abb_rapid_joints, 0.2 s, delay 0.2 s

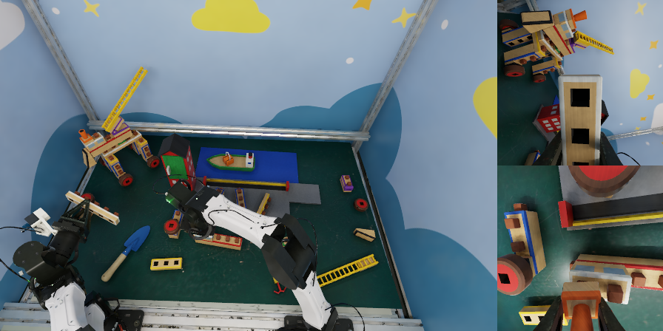R joints 57 118 100 -58 4 63, 261 69 92, 19 16 -97, -10 -98 -18, 30. L joints 45 39 8 35 53 -79, 258 375 217, 99 -13 4, -7 -25 97, 31. Camera -115 -76 901, 62 -1 -78, 3 -100 3
T_ROB_R: MoveAbsJ [57.4,118.1,100.2,-57.8,3.7,62.6], vmax, fine, tool0;
T_ROB_R: g_MoveTo 30.4;
T_ROB_L: MoveAbsJ [44.7,39.2,7.9,35.4,52.9,-78.7], vmax, fine, tool0;
T_ROB_L: g_MoveTo 31.0;

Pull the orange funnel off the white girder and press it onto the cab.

T_ROB_R: MoveAbsJ [57.5,116.1,99.8,-58.5,3.9,62.7], vmax, fine, tool0;
T_ROB_R: g_MoveTo 0.0;
T_ROB_L: g_MoveTo 0.0;
